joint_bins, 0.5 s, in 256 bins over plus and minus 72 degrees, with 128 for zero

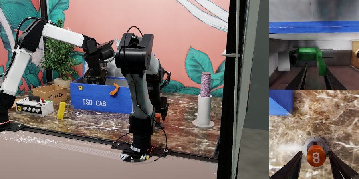R joints 5 61 29 -30 0 -1, 234 -279 38, 42 4 -91, 11 -99 0, 67. L joints -44 116 97 -54 -17 -42, 376 45 98, 39 3 -92, 7 -100 -1, 40. Camera -973 -642 518, 90 34 -27, 35 -94 0

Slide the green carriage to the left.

128 128 128 128 128 128 187 130 124 123 130 129 130 110
